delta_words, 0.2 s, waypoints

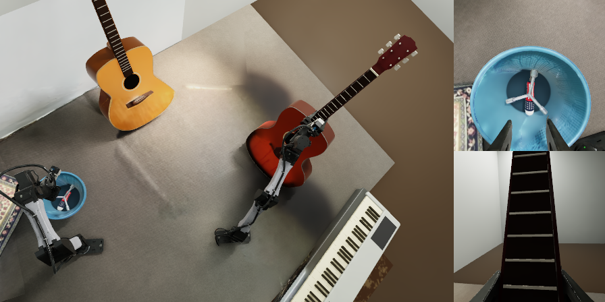R 713 1129 571, 63 -36 69, 74 4 -67, 57. L -507 1453 229, 11 94 32, 95 -1 -30, 34. Camera 1664, 20 93 30, 98 -21 0

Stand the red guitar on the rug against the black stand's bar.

R left 1 down 11 away 8 tipnear 2 close 40 L right 0 tipaway 0 open 1
